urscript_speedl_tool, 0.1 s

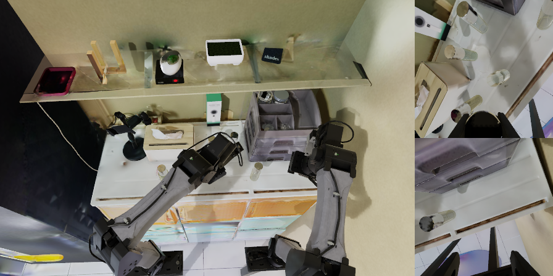R 309 704 340, 4 93 36, 95 8 -31, 57. L 16 709 362, 12 84 53, 53 40 -75, 32. Camera 903, 0 84 55, 100 0 0

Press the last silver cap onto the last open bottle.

speedl(in_tool([0.011, 0.047, 0.002, -0.15, 0.06, 0.09]), a=5) # right
rq_move(94) # right
speedl(in_tool([0.117, 0.091, 0.045, 0.42, -0.40, 0.21]), a=5) # left
rq_move(255) # left
